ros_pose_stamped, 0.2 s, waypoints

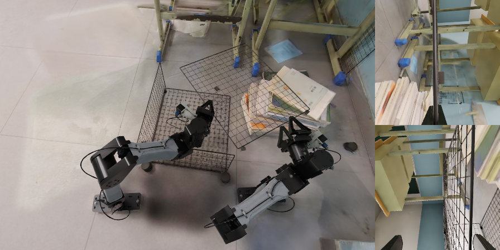R 208 -368 284, 100 8 -2, -3 3 -100, 72. L 331 -95 260, 92 -39 -4, 2 -5 100, 3. Camera -128 19 960, 46 -3 -89, -5 -100 0
right_pose: {position: {x: 0.2083, y: -0.3682, z: 0.2838}, orientation: {x: -0.517, y: 0.494, z: -0.466, w: 0.521}}
right_gripper: {position: 0.0724}
left_pose: {position: {x: 0.3306, y: -0.0950, z: 0.2603}, orientation: {x: 0.609, y: 0.388, z: 0.392, w: 0.570}}
left_gripper: {position: 0.0034}

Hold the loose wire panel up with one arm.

right_pose: {position: {x: 0.2101, y: -0.3898, z: 0.2753}, orientation: {x: -0.519, y: 0.554, z: -0.452, w: 0.468}}
right_gripper: {position: 0.0783}
left_pose: {position: {x: 0.3422, y: -0.0180, z: 0.2789}, orientation: {x: 0.608, y: 0.372, z: 0.373, w: 0.594}}
left_gripper: {position: 0.0000}
